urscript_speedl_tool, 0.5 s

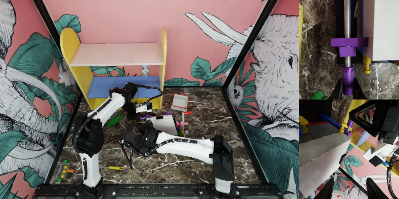R 5 667 381, 14 48 87, -40 -77 49, 50. L -70 751 480, 34 94 3, 15 -2 -99, 15. Camera 878, 0 77 64, 100 0 0

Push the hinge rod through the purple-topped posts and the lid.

speedl(in_tool([0.000, 0.000, 0.000, 0.00, 0.00, 0.00]), a=5) # right
rq_move(119) # right
speedl(in_tool([0.023, 0.000, 0.008, 0.00, 0.00, 0.01]), a=5) # left
rq_move(255) # left
